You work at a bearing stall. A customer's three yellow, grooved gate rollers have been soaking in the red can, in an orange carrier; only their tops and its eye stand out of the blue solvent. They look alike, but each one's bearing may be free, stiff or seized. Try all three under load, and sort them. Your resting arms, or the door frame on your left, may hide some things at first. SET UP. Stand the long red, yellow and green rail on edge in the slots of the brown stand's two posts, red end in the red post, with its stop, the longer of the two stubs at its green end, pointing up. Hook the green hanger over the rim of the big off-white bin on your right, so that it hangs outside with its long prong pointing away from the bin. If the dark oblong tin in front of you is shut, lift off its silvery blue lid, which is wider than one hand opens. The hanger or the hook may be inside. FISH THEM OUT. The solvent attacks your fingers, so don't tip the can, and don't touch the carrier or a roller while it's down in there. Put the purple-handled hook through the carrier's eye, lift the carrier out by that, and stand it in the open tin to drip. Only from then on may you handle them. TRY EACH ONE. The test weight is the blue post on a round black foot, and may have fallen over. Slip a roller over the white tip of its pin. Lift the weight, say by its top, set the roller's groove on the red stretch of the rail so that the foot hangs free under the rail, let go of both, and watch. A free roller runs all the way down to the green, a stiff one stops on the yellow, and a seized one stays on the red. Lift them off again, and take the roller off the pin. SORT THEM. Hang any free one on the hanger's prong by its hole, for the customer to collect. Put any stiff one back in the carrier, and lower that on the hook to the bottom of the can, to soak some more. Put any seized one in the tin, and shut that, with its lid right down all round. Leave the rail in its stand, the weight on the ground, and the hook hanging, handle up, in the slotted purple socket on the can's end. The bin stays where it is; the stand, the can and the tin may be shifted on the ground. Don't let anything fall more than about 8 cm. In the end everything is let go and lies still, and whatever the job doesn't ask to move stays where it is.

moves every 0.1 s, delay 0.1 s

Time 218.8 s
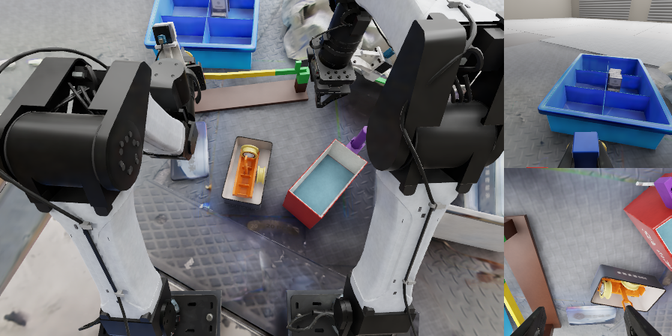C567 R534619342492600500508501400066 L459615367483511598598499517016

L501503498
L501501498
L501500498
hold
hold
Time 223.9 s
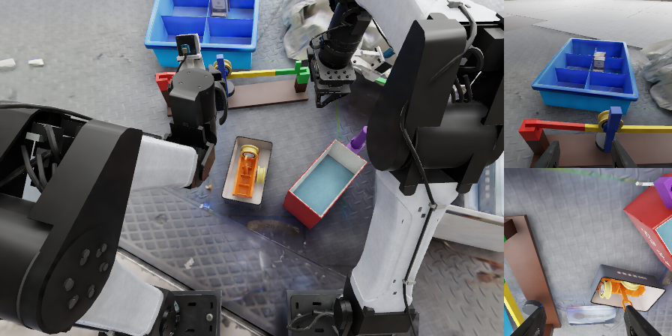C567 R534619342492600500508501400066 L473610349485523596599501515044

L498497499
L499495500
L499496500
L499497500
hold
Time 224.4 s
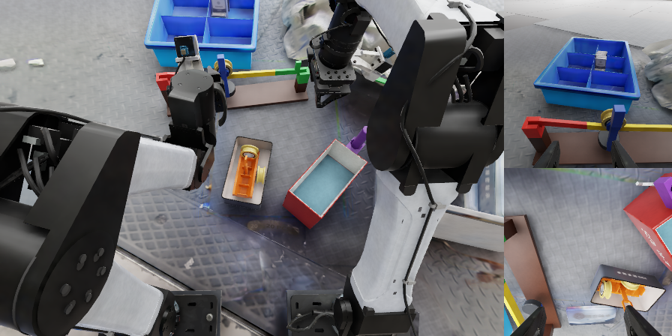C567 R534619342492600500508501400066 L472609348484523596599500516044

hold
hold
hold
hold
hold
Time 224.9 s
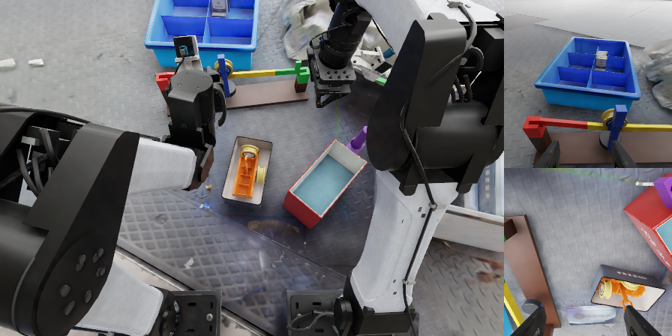C567 R534619342492600500508501400066 L472609348484523596599500516044

hold
hold
hold
hold
hold
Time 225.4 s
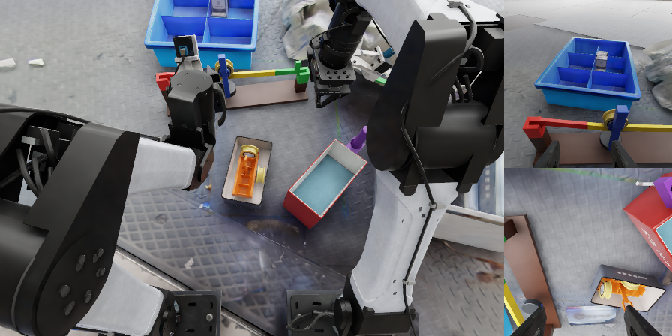C567 R534619342492600500508501400066 L472609348484523596599500516044

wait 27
L512506508502501500500
L523513515505502500500
L522514516504502500500
L524518514504502501500
L519512511506500501500
L519512511507500501500
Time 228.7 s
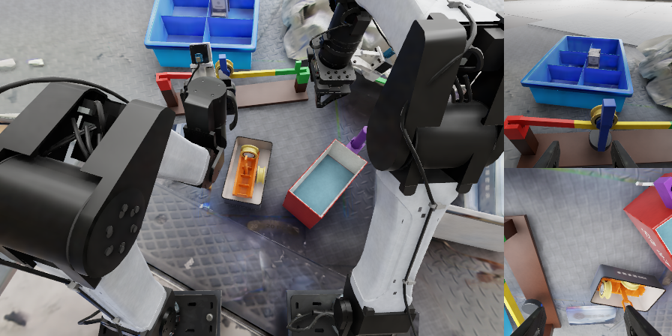C567 R534619342492600500508501400066 L478615352487520597599500513044

L518514509506500501500
L512510511505500500500
L508506513505499500500
L506505513503499500500
L505507511
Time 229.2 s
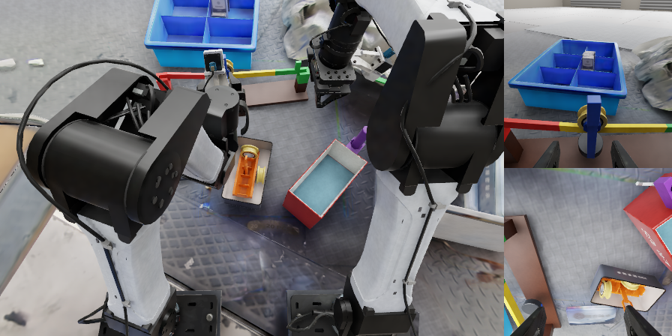C567 R534619342492600500508501400066 L482620355488516598599499513044

L505510509
L504512509
L504514509
L504512507
L504510505
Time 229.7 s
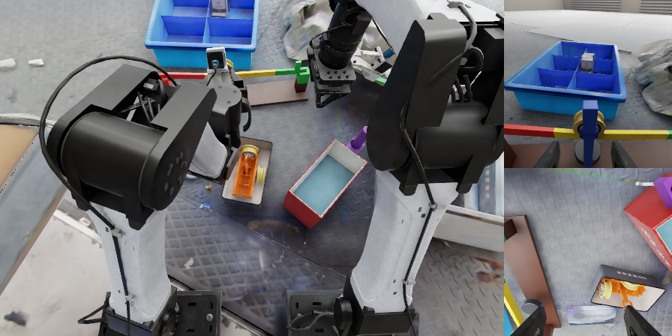C567 R534619342492600500508501400066 L483621358487515598599499513044

L504508503
L504507503
L504508503
L503508503
L502507502
L502504500
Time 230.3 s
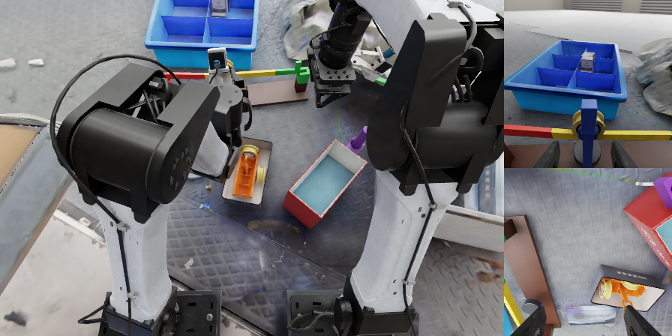C567 R534619342492600500508501400066 L483623358487515598599499513044

L502501500
hold
hold
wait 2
L498505511
L497509522499500501500
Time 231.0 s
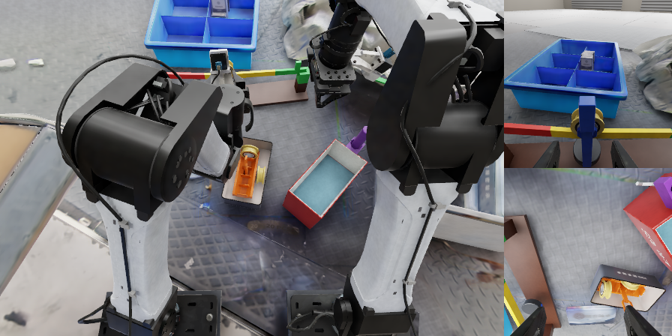C567 R534619342492600500508501400066 L484623359487515598599500513044

L497508526499500500500
L495505524
L495505516
L496506512497500501500
L497509506497501501500
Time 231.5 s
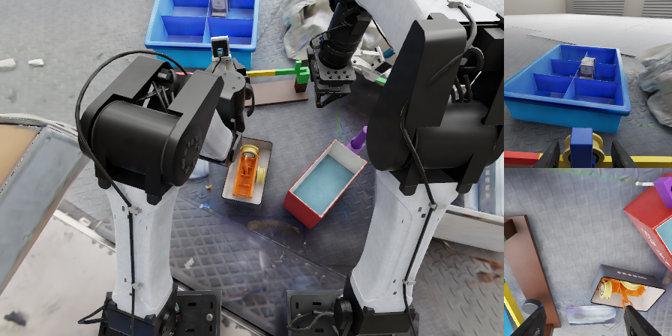C567 R534619342492600500508501400066 L484622368485512598599499515044

L497510502496501501500
L496509500496501501500
L496507500497501500500
L496506501
L497506500
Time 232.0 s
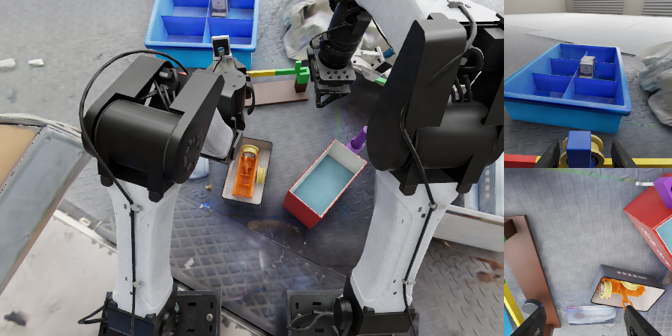C567 R534619342492600500508501400066 L484624369486513598599499514044

L497505500498500500460
L499504500498500500460
L500503500499500500478
L500502500499500500485
L500502500499500500485
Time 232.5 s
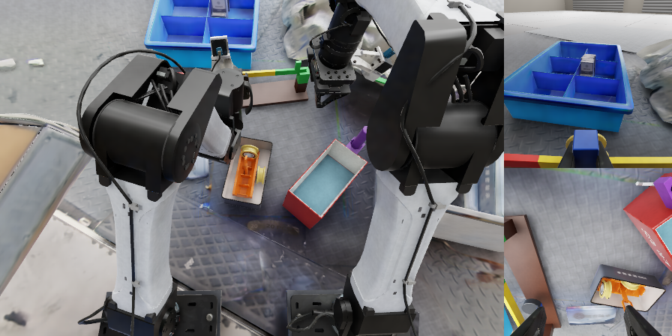C567 R534619342492600500508501400066 L483624369486514598599500514016

L500502500499500500485
L501493500
L501485500500499500490
L501479501499498500490
L501475501
L501475500
L501476500503498499490
L501476501504498499490
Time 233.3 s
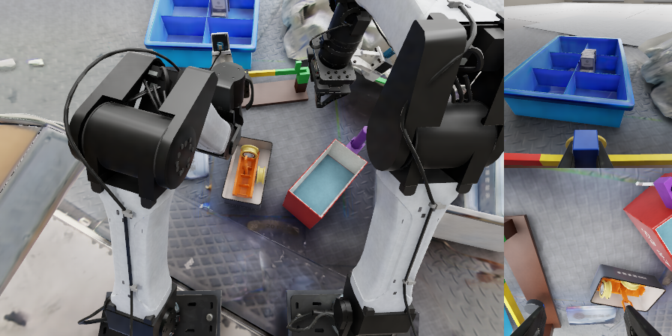C567 R534619342492600500508501400066 L483624369486519597599502514016

L501476501505498499490
L501476501505498498490
L501476501505498498490
L499477501506498498490
L500478502507498498490
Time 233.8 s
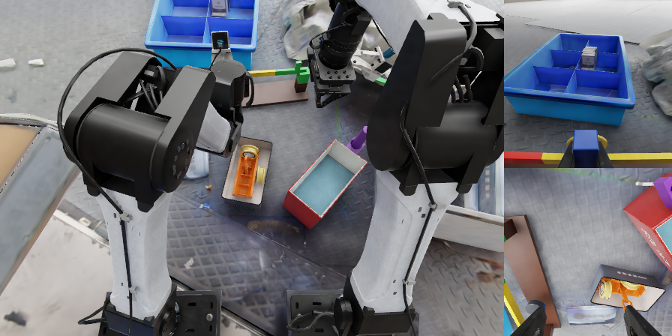C567 R534619342492600500508501400066 L482623369484522596599503515016

L501479502507499498490
L502481502507500498490
L502483502506500498490
L501485502506500498490
L501488502505500498490
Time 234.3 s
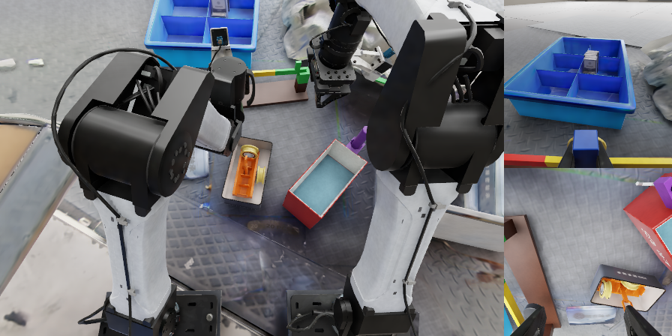C567 R534619342492600500508501400066 L483621369483520597599502516016

L501491502504501499490
L501495501
L501498500
hold
hold
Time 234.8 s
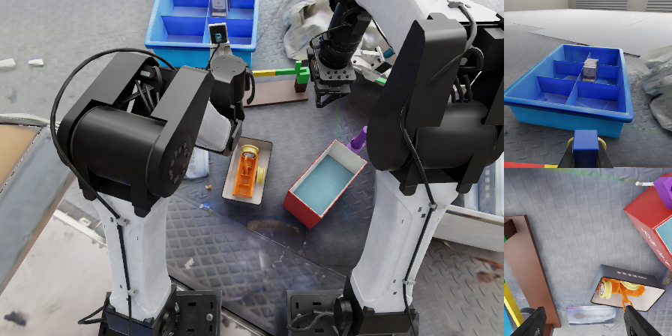C567 R534619342492600500508501400066 L483618369484515597599500517016

L501502500
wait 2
L501496486500500501490
L502491472501500502490
L502490473
L504489472504499502490
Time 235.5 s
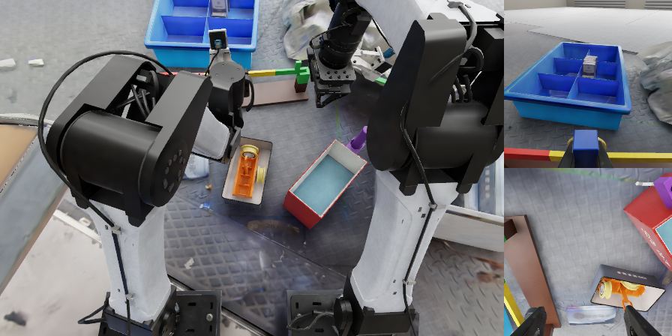C567 R534619342492600500508501400066 L483618364485517597599501515016

L502490470505499502490
L505494462504502502490
L509494461503505502490
L511491472504511501490
L511489483505516501490
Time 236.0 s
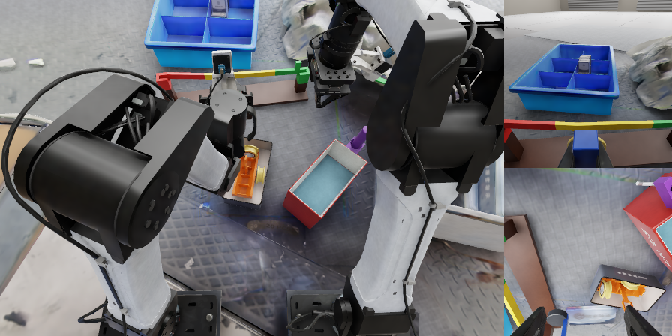C567 R534619342492600500508501400066 L487615348491514599600503509016

L512489488504521500490
L512490489503524501490
L511494487502527501490
L513497485501529501490
L514499483500530501490
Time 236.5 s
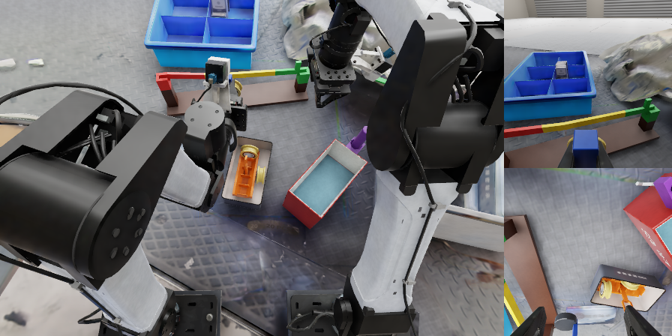C567 R534619342492600500508501400066 L488612343517511598599502483016

L515498482500531501490
L516492484502532501490
L515490485503532501490
L514494483502532502490
L514498481500533502490
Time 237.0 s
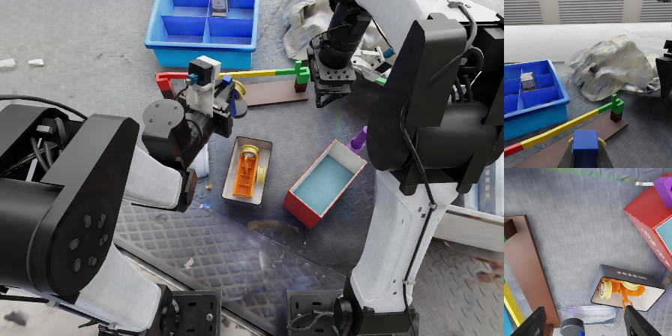C567 R534619342492600500508501400066 L489607338547507588588503452016

L513503480499533502490
L512505480498533501490
R486498497500496501500 L511508482497530501490
R471496493500492503500 L510511484496527500490
R459495489500488505500 L508516486494525500490
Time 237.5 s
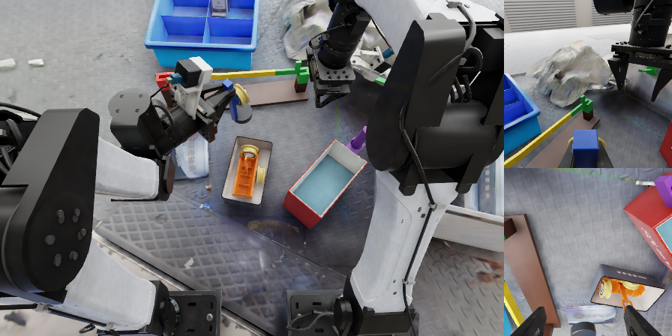C567 R531619342492600499511500401066 L490604332573505568568506427016

R466494491501490505500 L506518489493519500490
R467495492500490506500 L504520490492518500490
R469497494500490506500 L504520489492518500490
R469500494499490506500 L503519490492518499490
R473500495499492505500 L501520492491515499490
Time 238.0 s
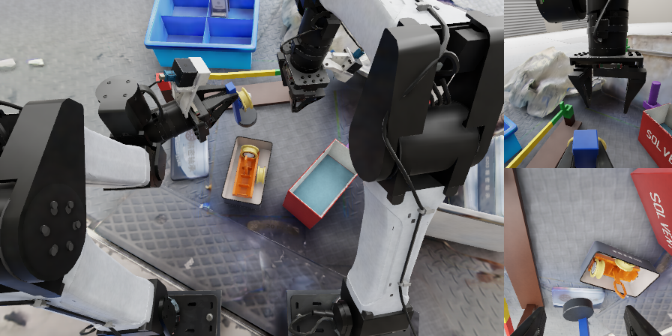C567 R517618338486599497524501403066 L491602329586504551551510414016

R475501496499493504500 L500520495490510499490
R480502498499494503500 L500521498489507499490
R483503499499495503500 L499520500489504499490
R485503500499496503500 L498519502490503499490
R487504501499496503500 L498519502490503499490
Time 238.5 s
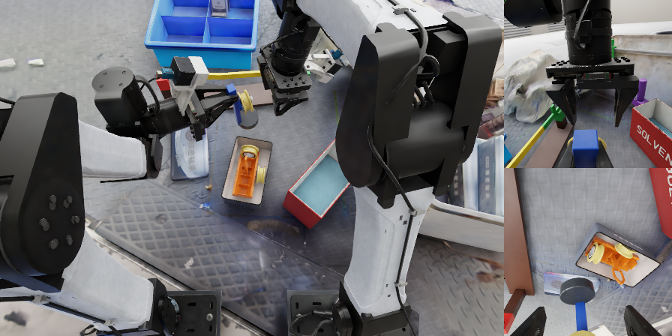C567 R509618335483598495531501405066 L492602329589504546545510411016

R488504502499497502500 L498519502490503498490
R488505502499497502500 L497519503490502498490
R488506502499497502500 L497520502490502498490
R489507502498497502500 L497518502490502498490
R492508503498497501500 L498517502491502498490
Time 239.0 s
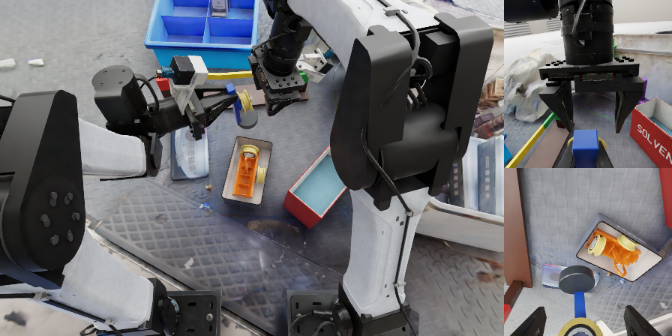C567 R505617335481598495534502406066 L491603329589505545545510411016

R495508503 L498517502491502499490
R497510502 L498518502491502499490
R498510502 L498518501490502498490
R498510502 L499516500491502498490
R498510502 L500512498493502499490
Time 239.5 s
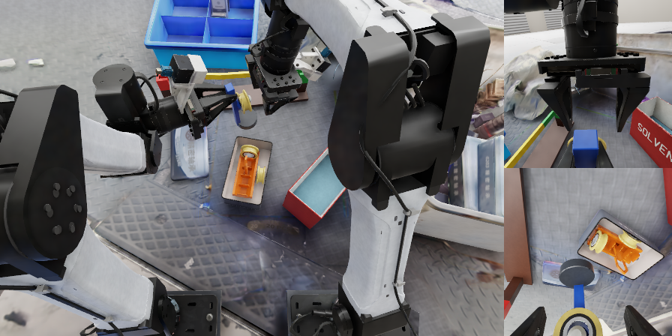C567 R504617335481598495535502406066 L491606330589506545544506411016

R498509502 L501506498496502499490
R498505501
hold
hold
hold
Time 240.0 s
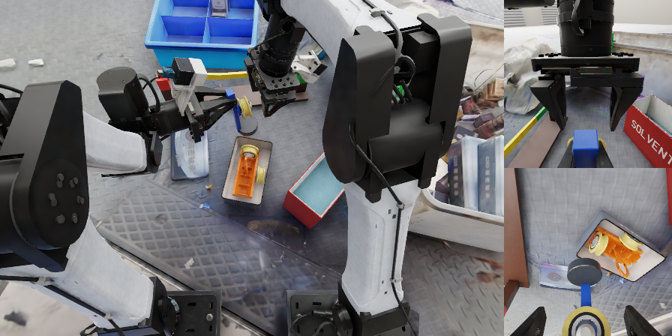C567 R504619336481598493536500407066 L491607330590507543543502410016

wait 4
R494500498500499500500
R488500495500497500500
R484500493500496500500
R484500493500496500500
R489500495
R493500496500498500500
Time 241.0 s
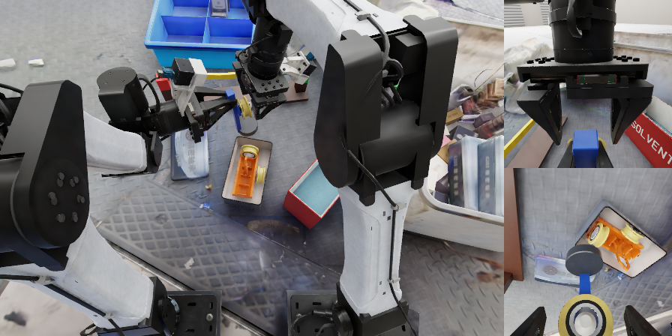C567 R499619333481598492541500409066 L491607330590507543543502410016

R495500497
R494500497500498500500
R493500496
R495500497
R497500498
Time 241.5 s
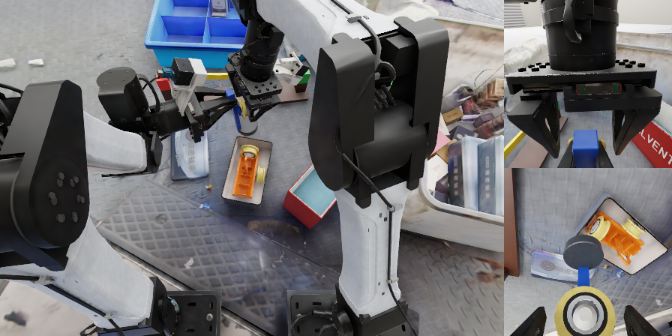C567 R495619332481598491544500410066 L491607330590507543543502410016

hold
hold
hold
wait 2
R501500500500500500465
R501500500500500500465
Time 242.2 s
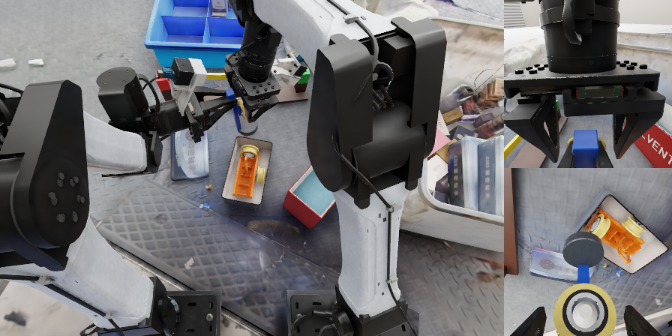C567 R495619332481598491544500410059 L491607330590507543543502410016

R501500500500500500481
R501500500500500500486
R501500500500500500486
R501500500500500500486
R500498500
R499497500
R499497500
R499497500
R499497500
R499497501
R499497501
R499497501
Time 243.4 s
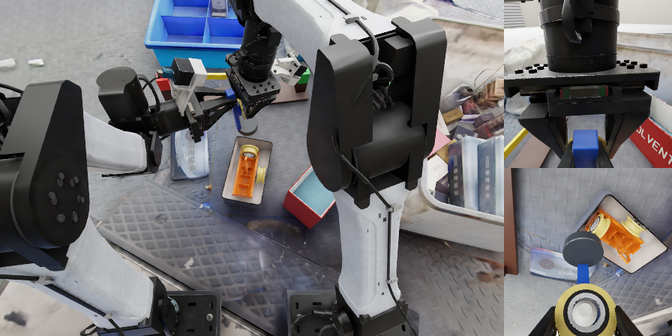C567 R495618332481598491544500410046 L491607330590506543543503410016

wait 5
R502501502500501500490
R505502503
R508502504500503500490
R509501505500503500490
R511501505500503500490
R512501506500504500490
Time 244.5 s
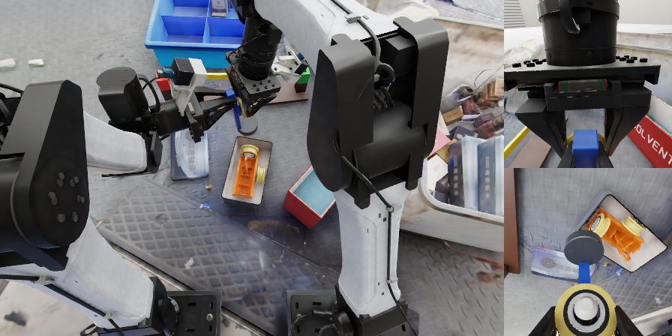C567 R495618332481598491544500410046 L491607330590506543543503410016

R513501506500504500490
R515502507501504499490
R517502508501504499490
R516502507501504499490
R512502505501503499490
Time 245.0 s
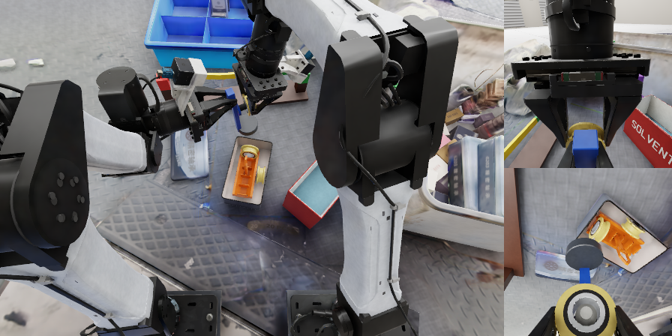C567 R498618333479597491540500408046 L491607330590506543542503410016

R512501505501503499490
R512501505501503499490
R514501506501503499490
R514501506501503499490
R511501505
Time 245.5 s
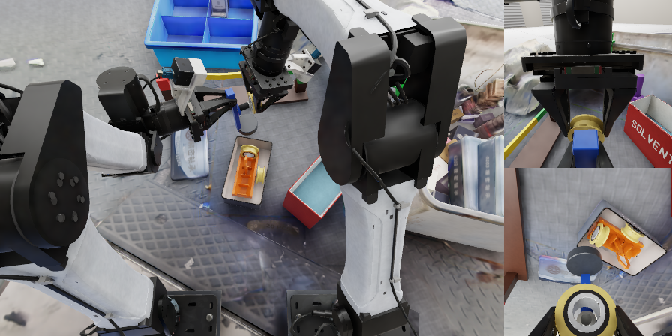C567 R501618335479597492538500407046 L491607330590506543543503410016

R508501503
R506502502
R505501502
R505501502
R505501502
R505501502
R504501502
R503501501
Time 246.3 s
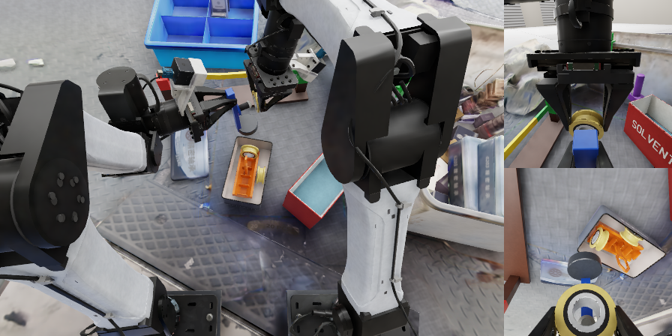C567 R503618336480598493536501407046 L491607330590506543543503410016

hold
hold
hold
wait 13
L490496507496492503490
L479492514493485506490
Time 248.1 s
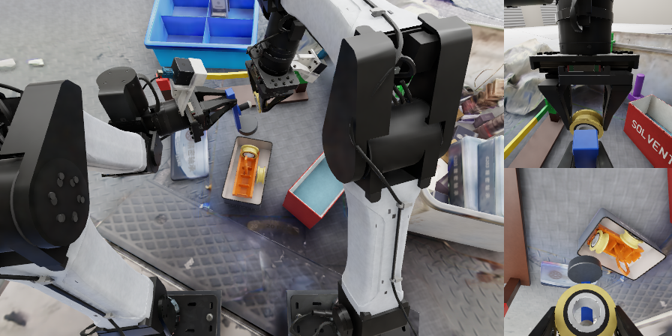C567 R504618336480598493536500407046 L491608330590507544544501410016

R499500505500492501490 L472484517490480508490
R499501510499483502490 L470476518490479510490
R498503514499477503490 L471473518488479510490
R498513513497474503490 L472476517485479509490
R496525505493472502490 L471478515482479508490
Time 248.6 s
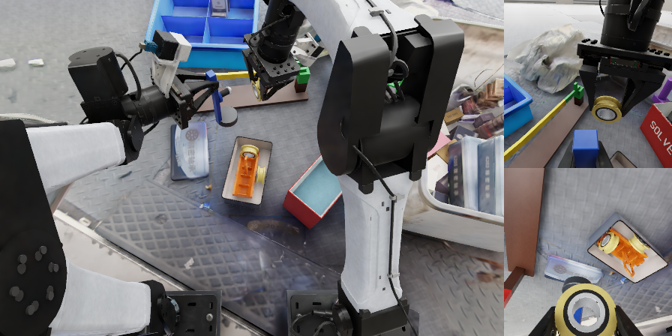C567 R503615341479598496549507413046 L481601335576521561564495423016

R492529501492471502490 L471478513481478507490
R487525493495470503490 L471477511481478507490
R484522485498470504490 L471475509482478507490
R485523475498470504490 L469479506482478507490
R483524473500469505490 L468482504481478507490
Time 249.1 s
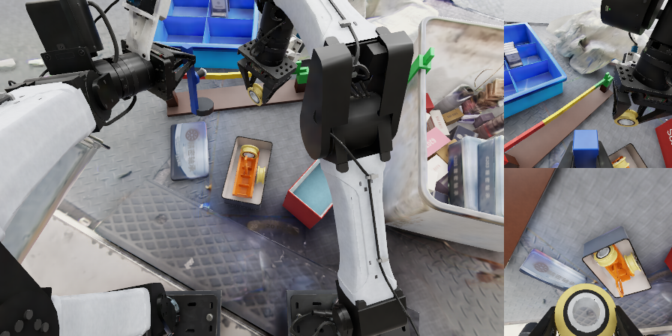C567 R502626340482597482577503437046 L470592342553544572584487447016

R484518476503470507490 L466488500480478507490
R485515480506471508490 L466491498480478507490
R487515481506471508490 L464492494481477508490
R487518479505471508490 L464494491480477508490
R487522478504471507490 L463495489480476508490
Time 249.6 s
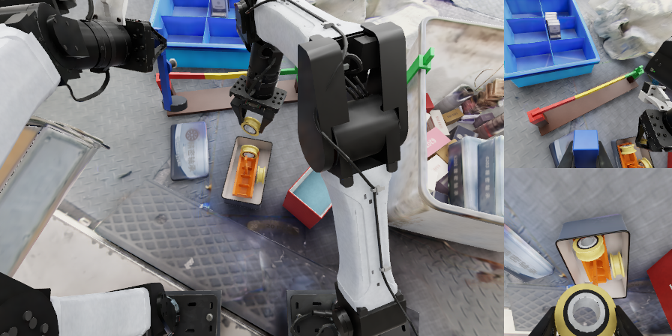C567 R500634328484596475593506465046 L459586343531562572595487471016

R488525477504472507490 L463494488481477508490
R490517487504480506490 L474497489486483506490
R493518495503487504490 L478498488488486505490
R495518502503493503490 L481499488489488504490
R497521500501495502490 L482497491490488504490
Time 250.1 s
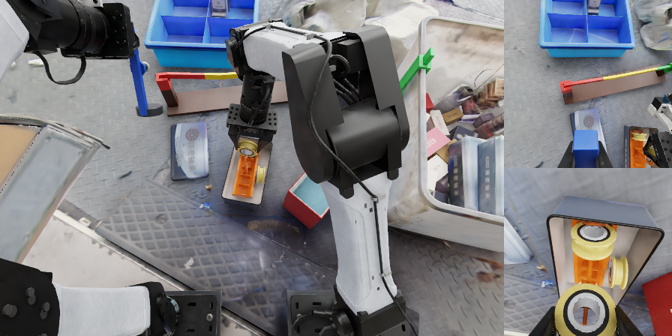C567 R498643320486595473599512491046 L449585340509577563600492495016

R498523496499497500490 L483495493492489504490
R498523495498498500490 L486495493494491504490
R499523495 L487495493494492503490
R500523495497499499490 L487495494494492503490
R500523495497500499490 L487494495495492503490
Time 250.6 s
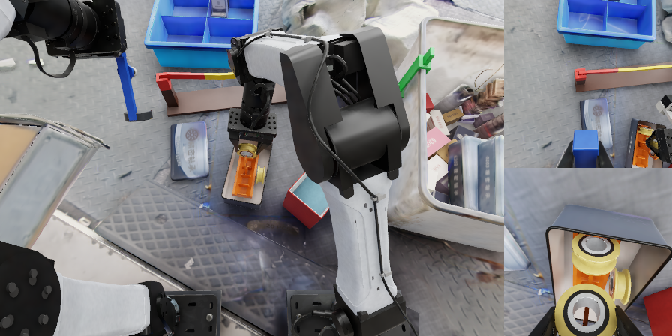C567 R498646320485596475599513493046 L444583338501582557600495506016

R500524494496500499490 L487494495495492504490
R501525493496500499490 L487494494494493504490
R501524494496500499490 L488494495494493504490
R501521493496500499490 L491495496496495503490
R501518494496500499490 L494497495497496502490
